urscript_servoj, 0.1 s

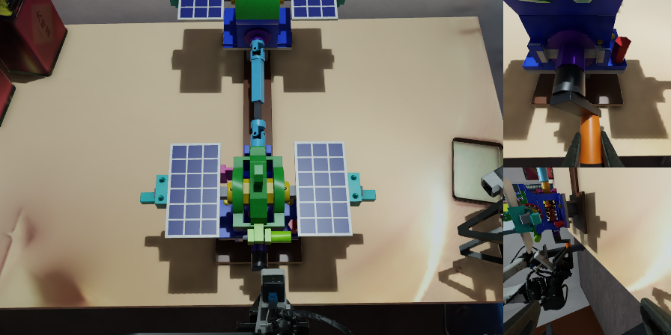R joints -39 149 71 -70 -46 -62, 225 -339 101, -1 93 -37, -7 -37 -93, 94. L joints -89 143 64 -8 -61 -87, 155 -32 63, 87 -1 -49, 0 -100 1, 18. Camera 12 -7 856, 41 0 -91, -1 -100 -1
servoj([-0.6801, 2.5967, 1.2368, -1.2285, -0.7996, -1.0860]) # right
rq_move(0) # right
servoj([-1.5453, 2.4991, 1.1221, -0.1333, -1.0605, -1.5210]) # left
rq_move(207) # left

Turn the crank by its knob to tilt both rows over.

servoj([-1.5475, 2.4687, 1.2060, -0.2488, -1.0562, -1.5164]) # left
rq_move(255) # left
